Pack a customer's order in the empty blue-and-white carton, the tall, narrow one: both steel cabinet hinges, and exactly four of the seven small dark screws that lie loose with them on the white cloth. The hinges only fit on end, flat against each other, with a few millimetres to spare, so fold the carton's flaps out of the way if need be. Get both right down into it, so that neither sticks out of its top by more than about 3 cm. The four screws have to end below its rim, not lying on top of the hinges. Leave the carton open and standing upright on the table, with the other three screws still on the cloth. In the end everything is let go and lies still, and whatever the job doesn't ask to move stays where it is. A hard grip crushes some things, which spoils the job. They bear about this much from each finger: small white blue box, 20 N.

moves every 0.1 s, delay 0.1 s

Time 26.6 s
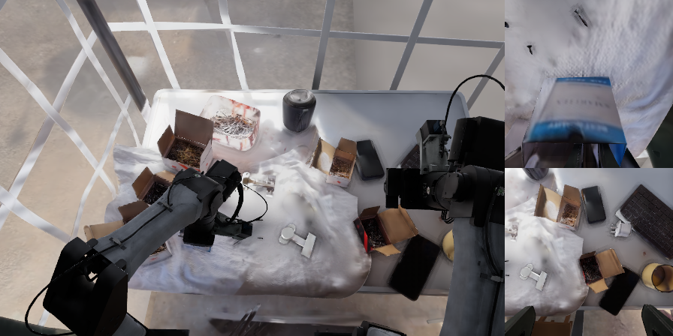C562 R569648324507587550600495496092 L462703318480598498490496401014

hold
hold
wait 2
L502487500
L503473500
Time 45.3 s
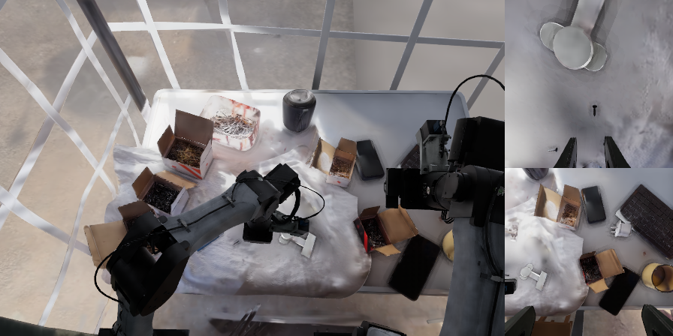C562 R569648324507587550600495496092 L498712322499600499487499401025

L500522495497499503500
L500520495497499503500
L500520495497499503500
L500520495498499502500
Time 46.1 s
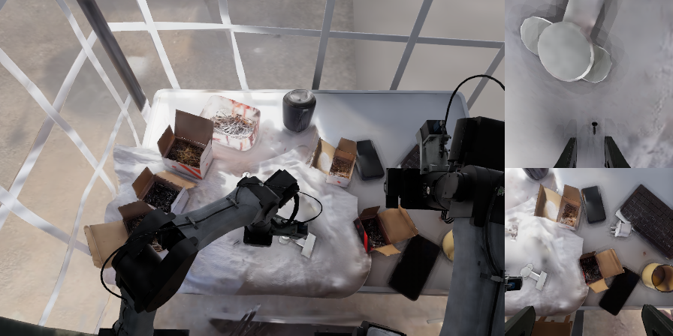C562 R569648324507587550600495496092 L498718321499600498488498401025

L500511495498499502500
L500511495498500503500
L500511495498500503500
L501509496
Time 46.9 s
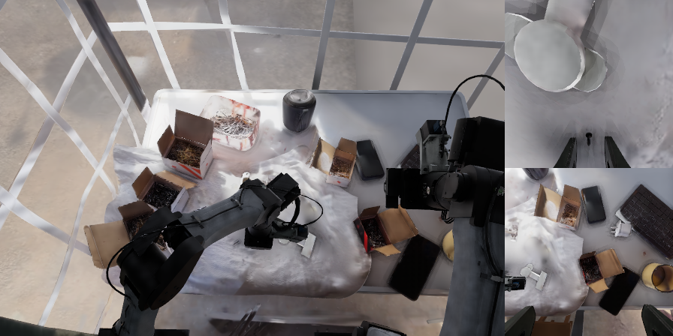C562 R569648324507587550600495496092 L498721320496600496488496401025

L503500500
L506500500
L506500500500500500495
L505500500500500500495
L502500500499500500492
L502500500499500500492
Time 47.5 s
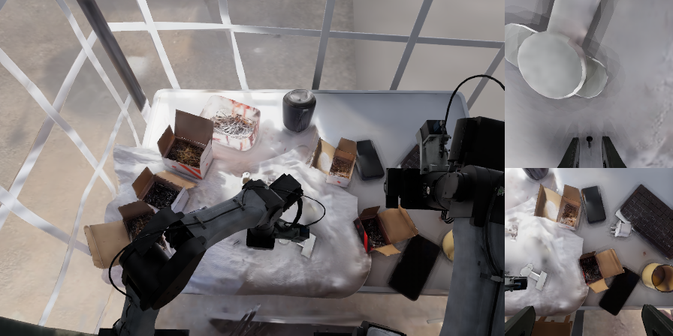C562 R569648324507587550600495496092 L499721320496600497489497401020

L502500500499500499492
L502500500499500499494
L501500499499500499495
L501500499499500500495
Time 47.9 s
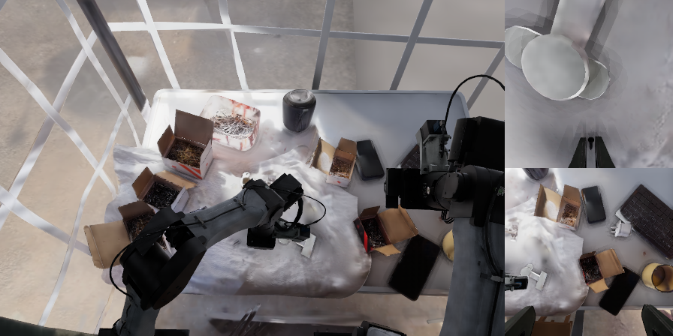C562 R569648324507587550600495496092 L500721320496600497489497401008

L501500499499500500495
hold
hold
hold
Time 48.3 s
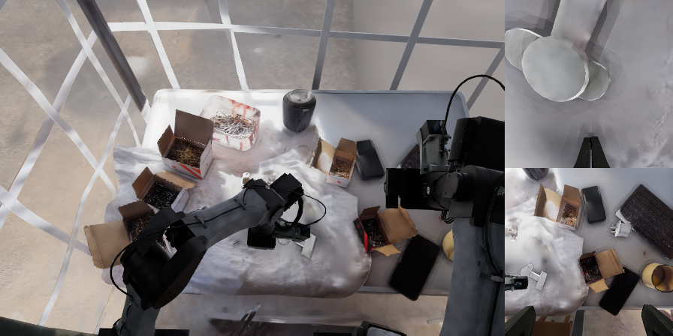C562 R569648324507587550600495496092 L500721320496600497489496401004

L497487500500504500506
L493474500501509501500
L489454503503515501500
L488436508506520500500
L484427512509524498500
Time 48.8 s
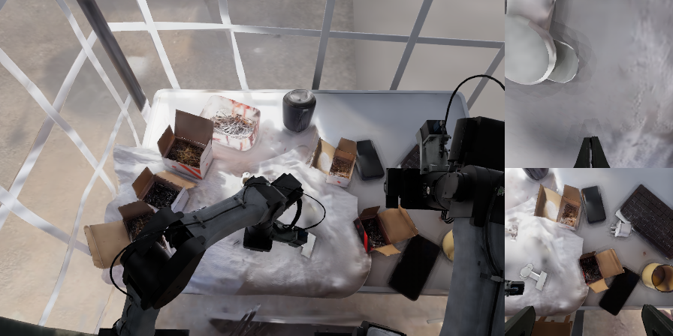C562 R569648324507587550600495496092 L496717317490599491481489402004

L481427514511527497500
L471440513510528499500
L464450513510528500500
L458461511509528502500
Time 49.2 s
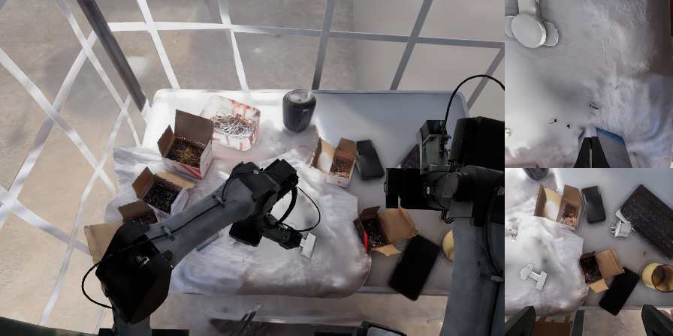C562 R569648324507587550600495496092 L492700317490599495461492408004

L454467508509528503500
L451478504507527505500
L454485502506525505500
L459489501505522505500
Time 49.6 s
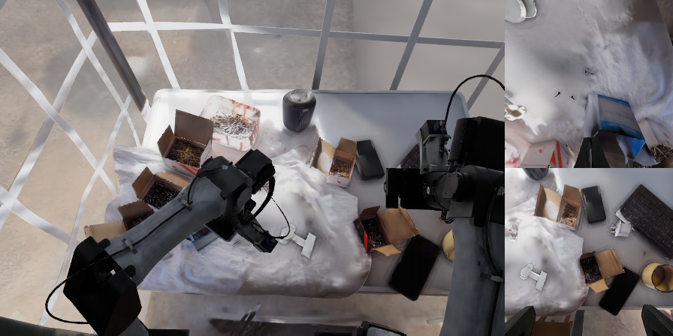C562 R569648324507587550600495496092 L480691319489599504437496423004

L470491502505516504500
L474492502505513503500
L476493502505511503500
L476493503506509502500
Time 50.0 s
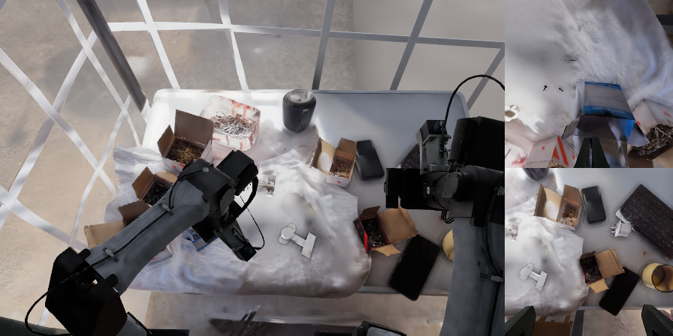C562 R569648324507587550600495496092 L472691318487599505426494433004

L479492503506508502500
L480493503506507502500
L481493503505507502500
L480494503505506502500
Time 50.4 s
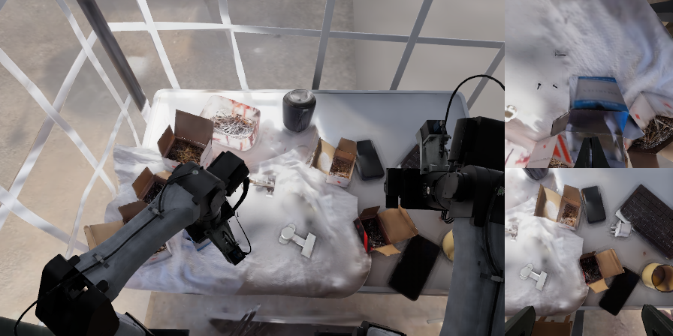C562 R569648324507587550600495496092 L469690318487599507421494439004

L480493503505506502500
L484493502505504501500
L487493502505503501500
L489494502505502501500
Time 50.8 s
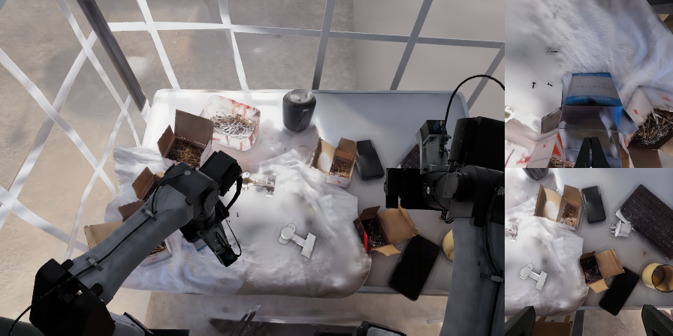C562 R569648324507587550600495496092 L466690318487599508418494443004

L489494502505501501500
L489494502505500501500
L489493502505500501500
L492494502504500501500
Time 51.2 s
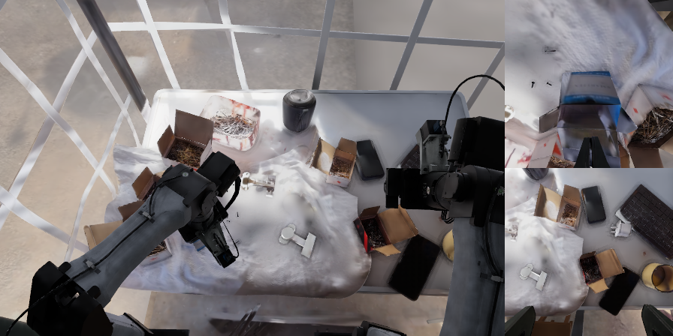C562 R569648324507587550600495496092 L465690318487599510418495444004

L495497502
L497500501
hold
hold
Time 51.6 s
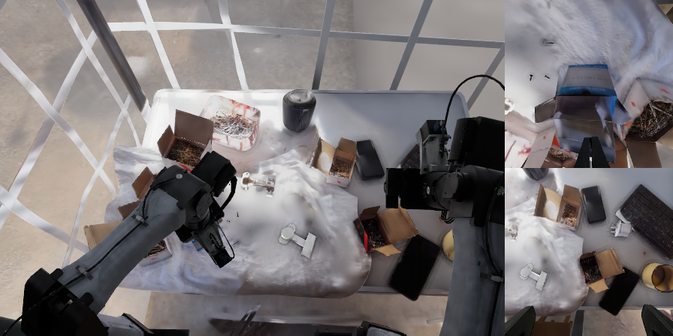C562 R569648324507587550600495496092 L464689319486598513417496444004

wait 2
L500510502500500500490
L500520503
L499519501
L498519499
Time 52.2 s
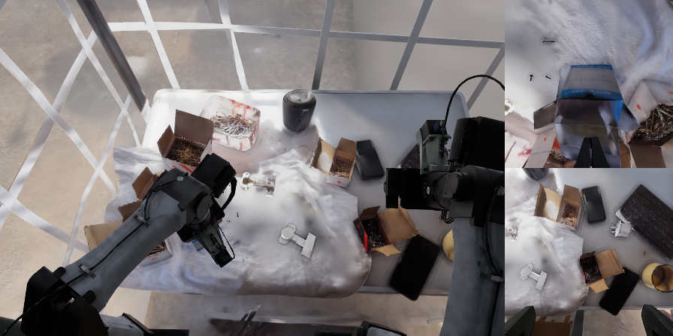C562 R569648324507587550600495496092 L464692320487598514417497444004

L499519500
L498520500
L499515499
L499515499
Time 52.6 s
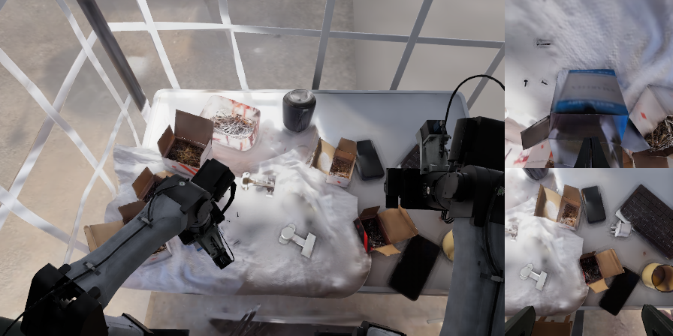C562 R569648324507587550600495496092 L463697320487598515417498444004

L499515499
L499516499497500502497
L499516499497500502497
L499516499497500502497
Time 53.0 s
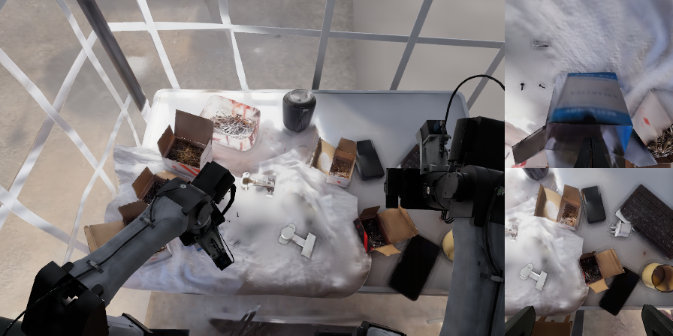C562 R569648324507587550600495496092 L463699320488598515417498444004

L499516498497500502497
L499513499497500502497
L499510499497500502514
L499507499497500501511
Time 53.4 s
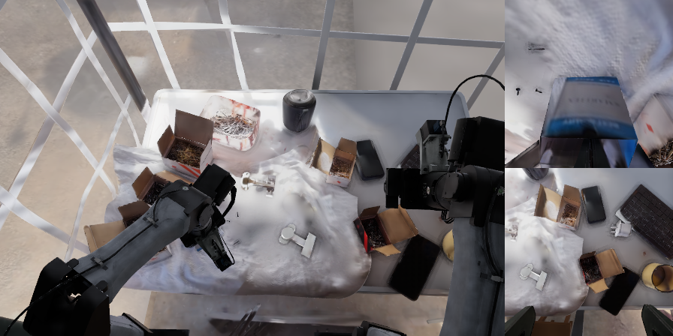C562 R569648324507587550600495496092 L463702320487598515417498444005

L499507499498500501507
L500507499
L500506498
L500503499
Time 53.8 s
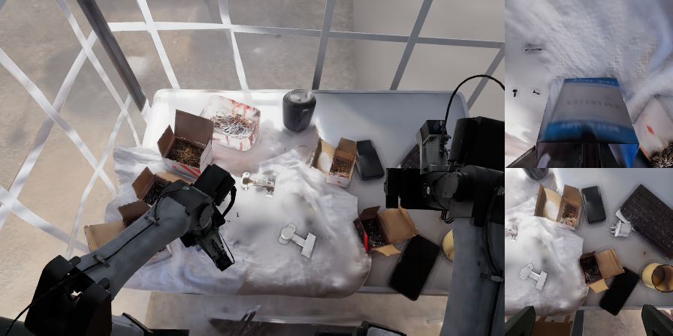C562 R569648324507587550600495496092 L463703320487598514418497444014

hold
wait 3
L501486499
L502473498
L509456505499498497505
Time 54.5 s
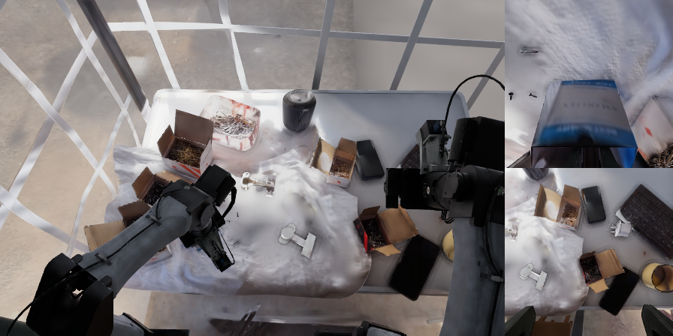C562 R569648324507587550600495496092 L462703319485598512418494444014

L517444515501495492505
L525457525499490487506
L528476528495485484500
L528492529491482483505
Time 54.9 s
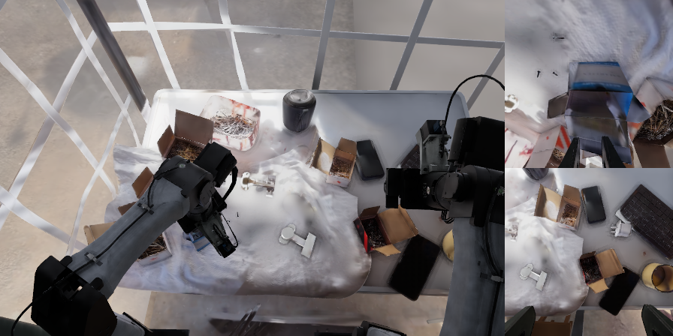C562 R569648324507587550600495496092 L466689324490599510420498440021

L530496527490482482500
L531495527490481481505
L532495527490481481500
L532497527490481480505
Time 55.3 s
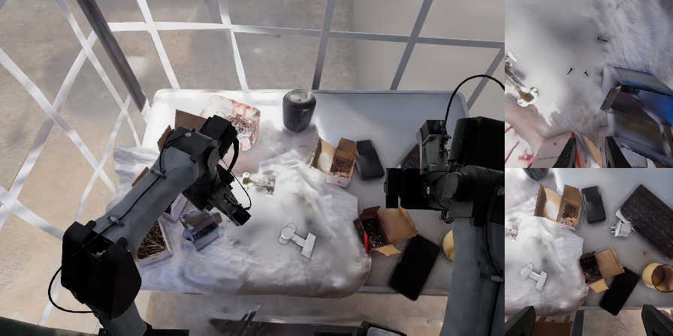C562 R569648324507587550600495496092 L474690335504600499432502427027

L532499526489481480500
L531503525489480480500
L531506525489480480500
L530511524488480480500
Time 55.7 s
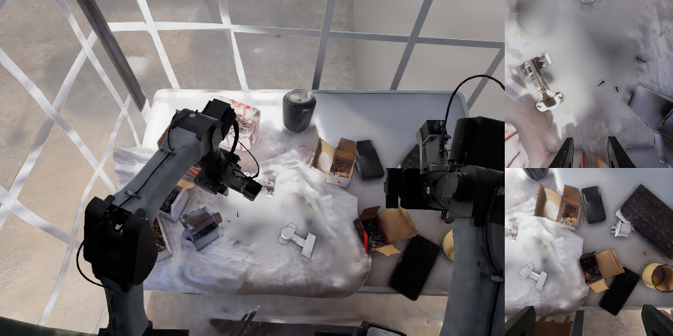C562 R569648324507587550600495496092 L481694344521597491447503415031

L531514526489480480500
L529516523490481481500
L526515519490483483500
L522511514491486485500
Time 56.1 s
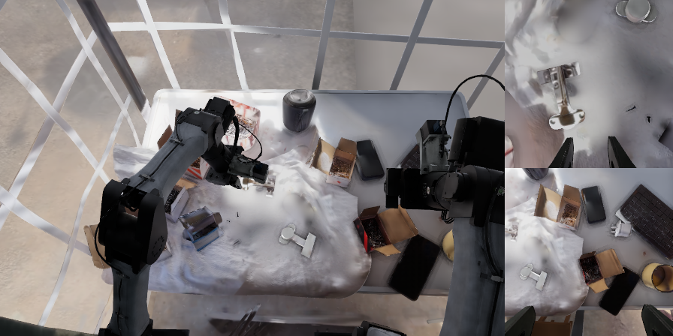C562 R569648324507587550600495496092 L488701351536592488462503408031

L515505508492490489500
L512505505493492490500
L511505506495493491500
L510507505495493492500
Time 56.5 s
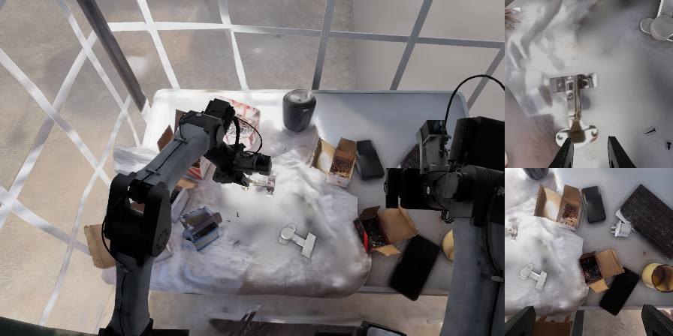C562 R569648324507587550600495496092 L492706356548587488473501404031

L507510501493494494500
L506509500493495495500
L506508501494495495500
L506507502495495494500
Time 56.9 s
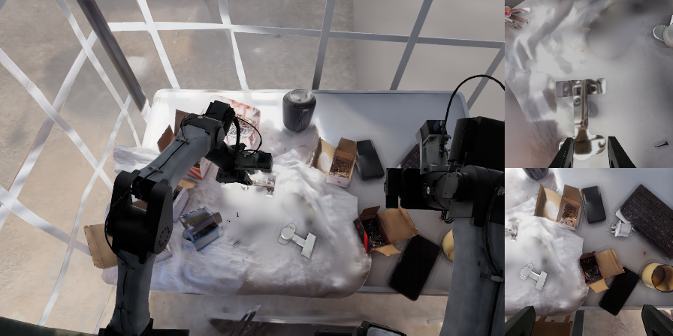C562 R569648324507587550600495496092 L494709358552585488477500403031

L506507501495495494500
L504506500495496495500
L503504498495497496500
L503501498496498497500
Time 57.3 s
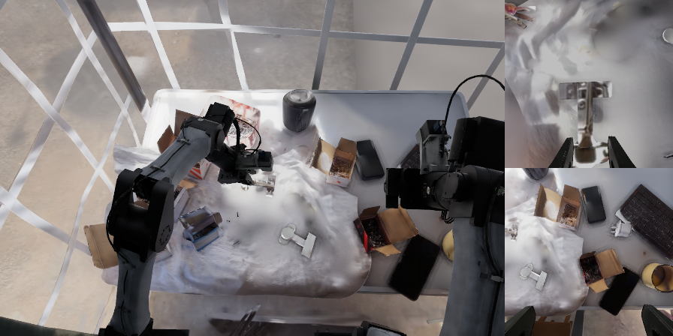C562 R569648324507587550600495496092 L495711359554583488480499402031

L503500499497498497500
L503500499497498497500
L503500499497499497500
L502501499497499498500
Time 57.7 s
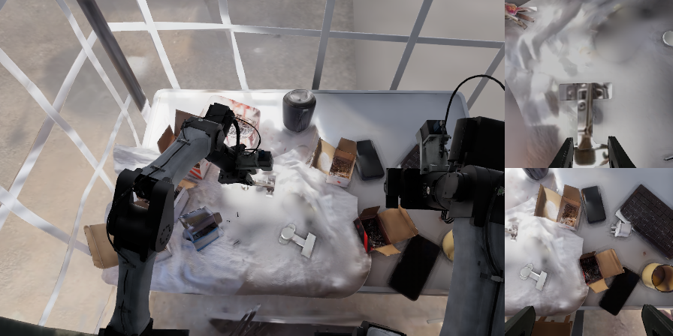C562 R569648324507587550600495496092 L495711358555582488481498402031

hold
hold
L500497501
L500497501
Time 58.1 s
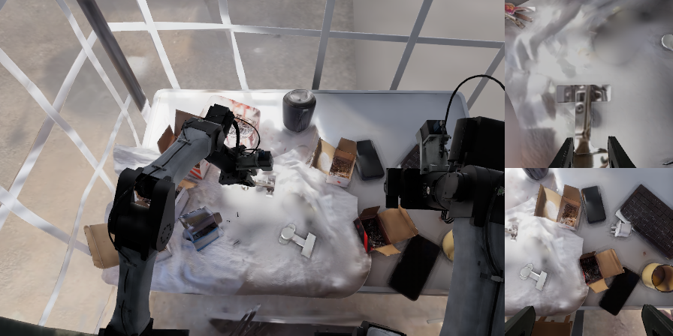C562 R569648324507587550600495496092 L496712358557581486482496402031

L500497501
L500497501
L501497501
L501497502
L501497502
L501497502
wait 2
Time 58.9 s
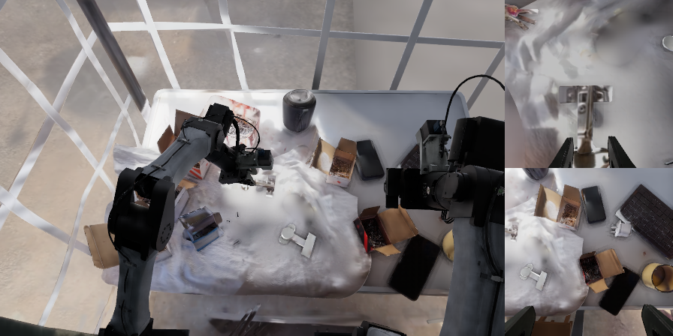C562 R569648324507587550600495496092 L496711359557581487482496402031

hold
L500505502
L501510502
L501514502
L501515502
L501515501
L500514501
L500515500
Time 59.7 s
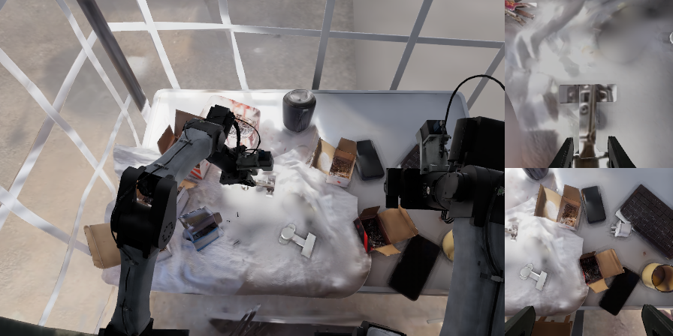C562 R569648324507587550600495496092 L496714359557581487482497402031

L500517499
L499516497
L498514495
L498511495
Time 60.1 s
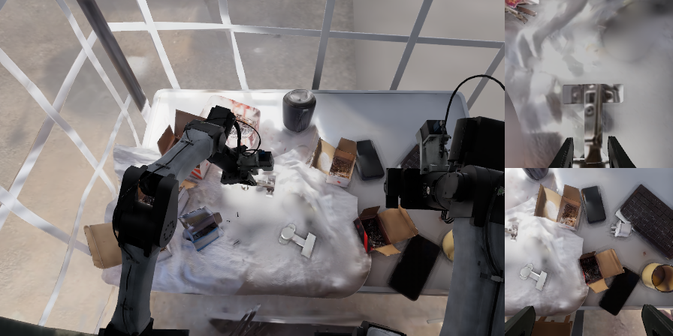C562 R569648324507587550600495496092 L497716360557581488482498402031

L498511495
L498511495
L498510495
L498509495
L499507497
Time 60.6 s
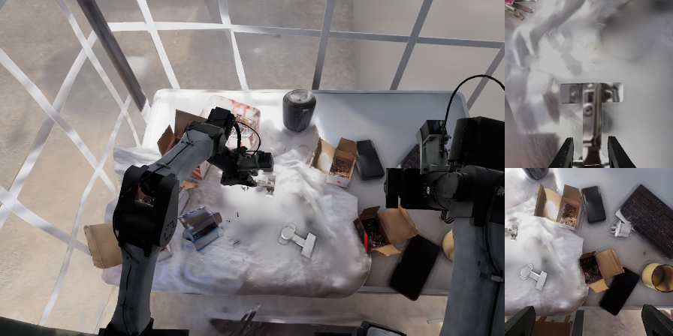C562 R569648324507587550600495496092 L496717360557581487482497402031

L500504498
hold
hold
hold
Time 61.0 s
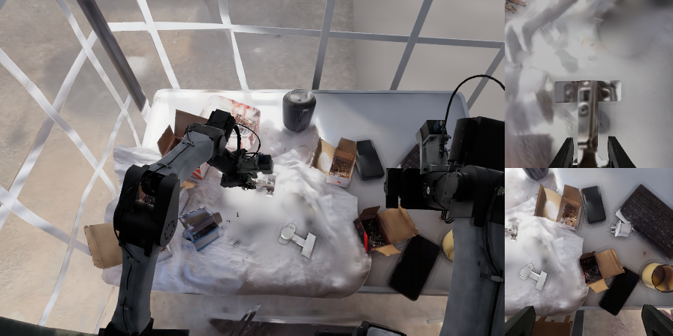C562 R569648324507587550600495496092 L496718359557581486482496402031

hold
L500500500501500500468
L500500500501500500468
L500499499500500501485
L500499499500500501485
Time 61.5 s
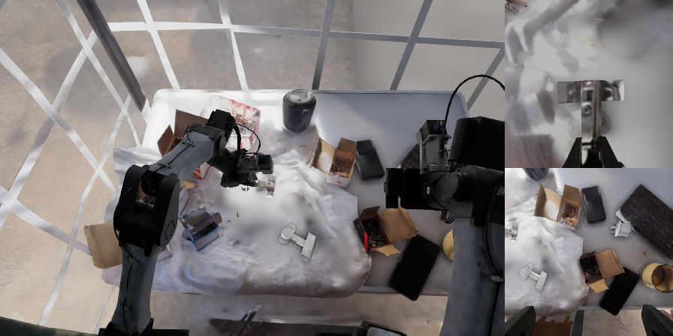C562 R569648324507587550600495496092 L496719359557581487482496402016

L499499500500500500485
L498486498503502505490
L497473496505504510490
L495457496510506516490
L496444499516508519490
L499436501521510518490
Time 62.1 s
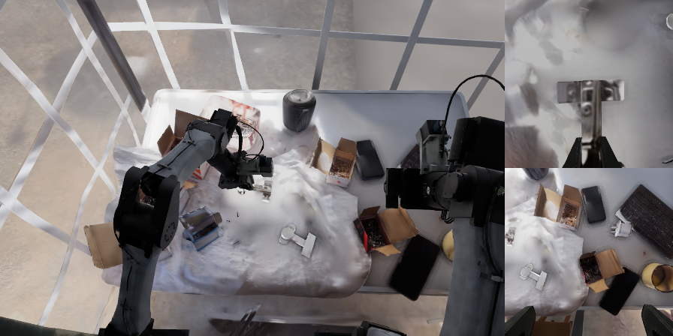C562 R569648324507587550600495496092 L494716355546587482480490402016

L499433503523510517490
L496438500522510517490
L493445497521510518490
L492452495520510518490
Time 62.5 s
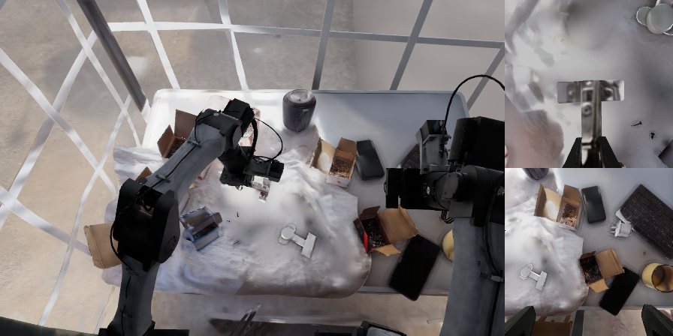C562 R569648324507587550600495496092 L493703352525596491471498404016

L491454493520510518490
L491454492520510518490
L490455490520509519490
L489459488520509519490
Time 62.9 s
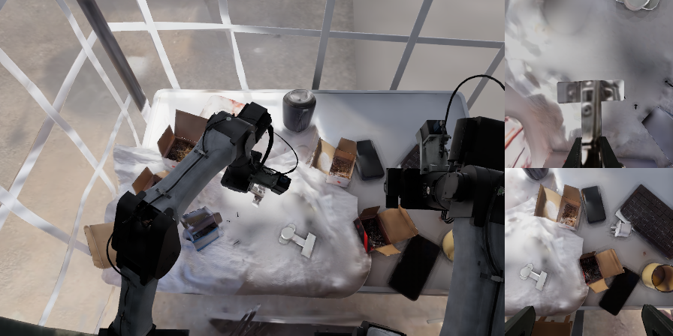C562 R569648324507587550600495496092 L491695346504600502460503408016

L487463486519509520490
L484467484517508521490
L484469484517508521490
L484469485517508520490
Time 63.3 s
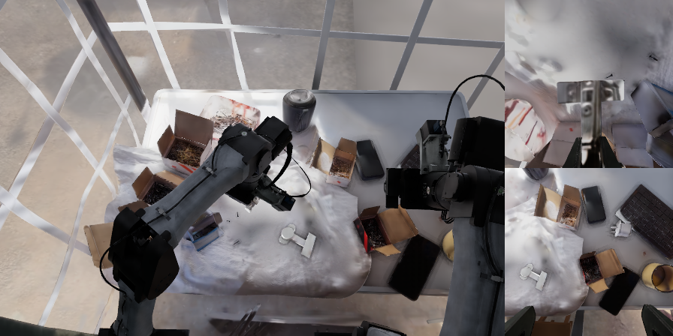C562 R569648324507587550600495496092 L489688340484597516449506414016

L483468484518507520490
L482467484519507520490
L482467485519507519490
L481468485519507519490
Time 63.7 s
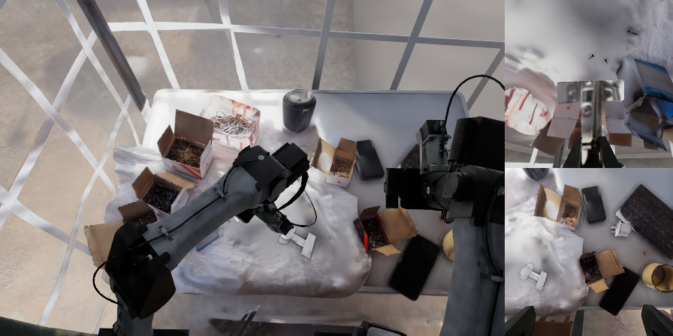C562 R569648324507587550600495496092 L487685333468591528440503420016

L479469486519506519490
L476471486519507519490
L474472487520507518490
L472475489519506516490
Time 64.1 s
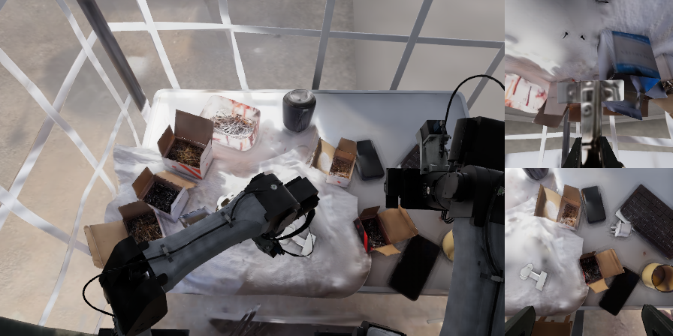C562 R569648324507587550600495496092 L480681324450576543431496427016

L473477493517506512490
L476480496515505509490
L481481498513504507490
L489482500511503504490
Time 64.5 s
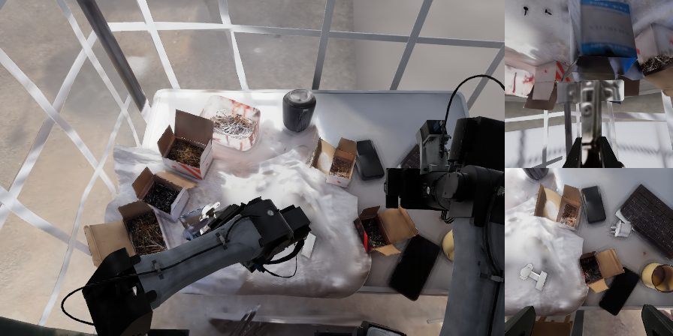C562 R569648324507587550600495496092 L472680320442562553428492431016

L493487503509503502490
L494490504508502501490
L494492504507502500490
L496492505507502500490
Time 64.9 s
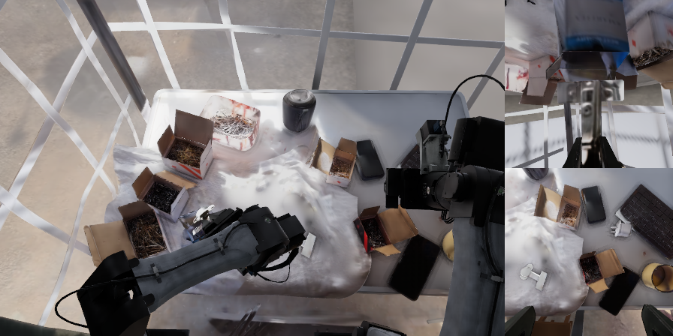C562 R569648324507587550600495496092 L469680319440558556428491432016

L495492505507502500490
L495493505507502500490
L496491505506502499490
L498488505506502499490
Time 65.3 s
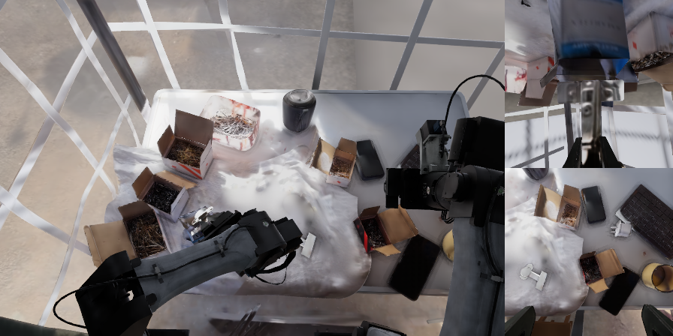C562 R569648324507587550600495496092 L468683319440556557427491432016

L499486505506502499490
L500486504505502499490
L500487504505502499490
L500487504505502498490
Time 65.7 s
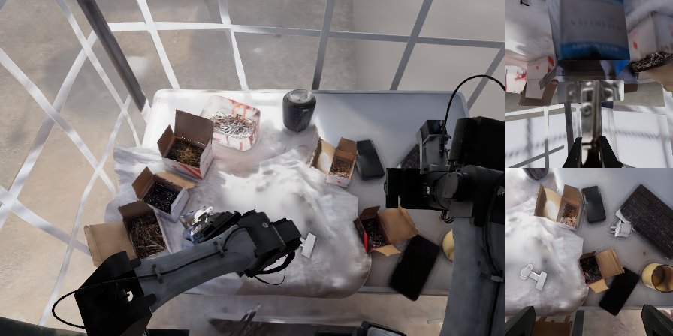C562 R569648324507587550600495496092 L467683319440555558427491432016

L500489504504502499490
L500492503
L501497502
hold
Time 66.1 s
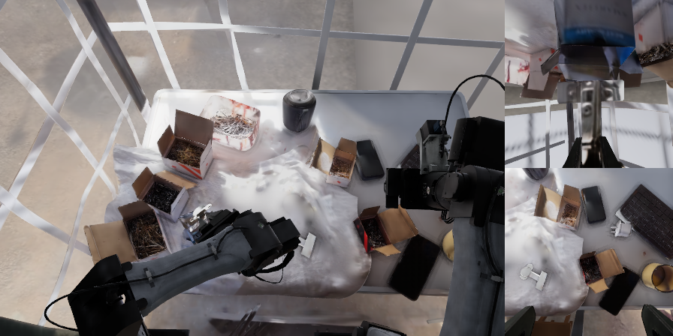C562 R569648324507587550600495496092 L467680320441554561426495433016

hold
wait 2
L500502501
L499505501
L498505500
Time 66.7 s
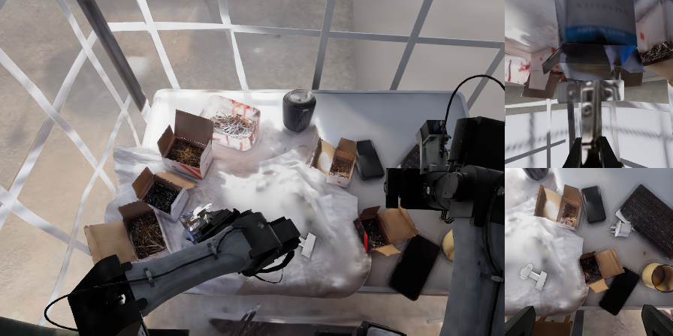C562 R569648324507587550600495496092 L467680320442553561425495434016

L495507499
L493509499500499502490
L493507499
L493507500
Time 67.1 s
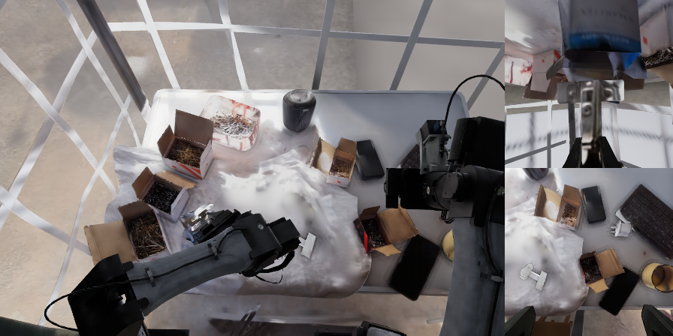C562 R569648324507587550600495496092 L468682321442554562425496434016

L494509500
L493508500
L493509500
L494510500
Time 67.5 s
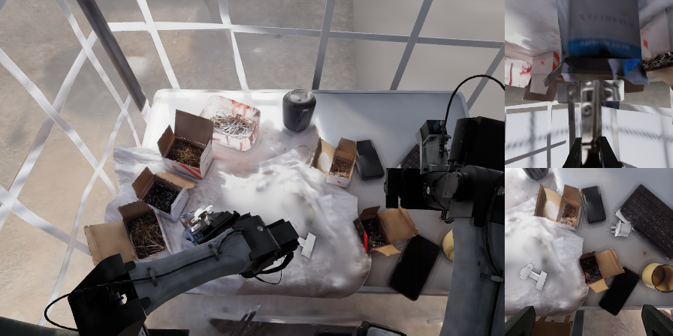C562 R569648324507587550600495496092 L467683321443553562425496434016

L494510499
L494511499
L494512499
L494512499
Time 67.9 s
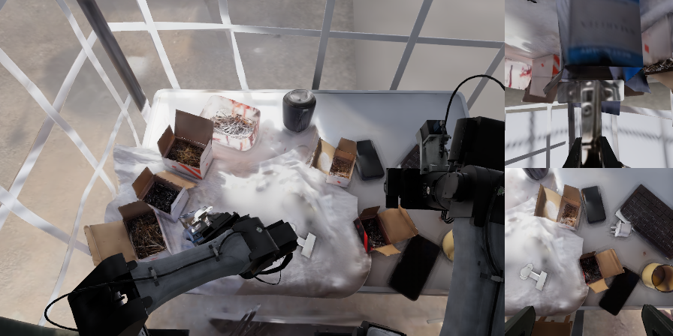C562 R569648324507587550600495496092 L467685321443553562425497434016

L495513499
L495514500499499503490
L495514500499500503490
L494515499499500504490
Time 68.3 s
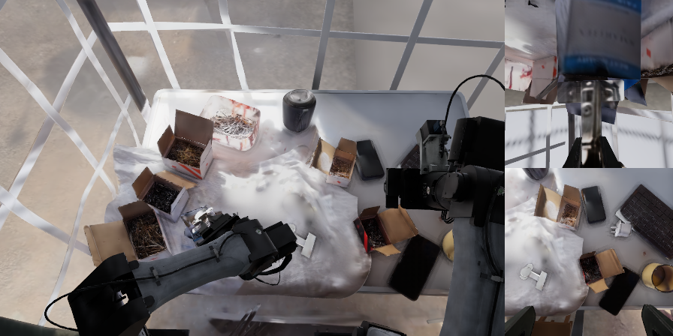C562 R569648324507587550600495496092 L467687321443553563425499434016

L494515499499501505490
L494514499499501505490
L495514499499501505490
L495515499500501505490
